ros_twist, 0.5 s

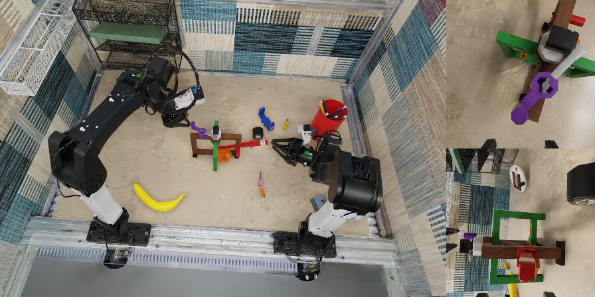R 317 -205 110, 46 87 -19, 5 -23 -97, 36. L 331 108 213, 17 -47 -87, -94 -35 1, 33. Camera -184 -28 946, 49 1 -87, 6 -100 2

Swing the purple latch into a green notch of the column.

right_twist: {linear: {x: 0.001, y: 0.003, z: -0.010}, angular: {x: 0.00, y: 0.02, z: 0.01}}
right_gripper: {position: 0.036}
left_twist: {linear: {x: 0.000, y: 0.000, z: 0.000}, angular: {x: 0.00, y: 0.00, z: 0.00}}
left_gripper: {position: 0.033}
